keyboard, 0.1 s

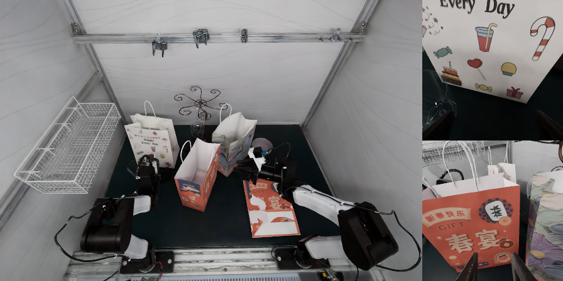R 116 665 431, -92 13 36, 38 15 91, 38. L -264 798 501, -12 44 89, 99 -1 13, 94. Camera 890, 0 76 65, 100 -1 0

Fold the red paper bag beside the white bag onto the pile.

R> a5 r8 s6 i2 q3 j2
